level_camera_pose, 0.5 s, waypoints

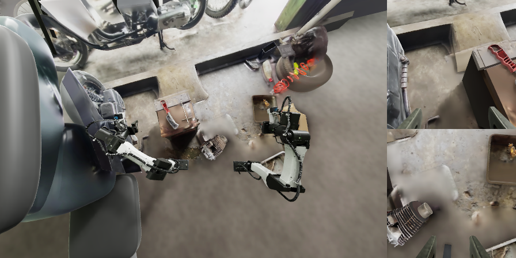R 435 720 191, -3 89 46, 100 1 5, 34. L -407 731 213, 2 58 82, 100 -3 0, 73. Camera 1244, 0 98 22, 100 1 0
R609680298497589546600501505034 L398683303502558582600497500073

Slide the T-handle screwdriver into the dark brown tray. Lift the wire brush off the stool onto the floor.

R561688305481581556598508521032 L422690308485567573597497523072
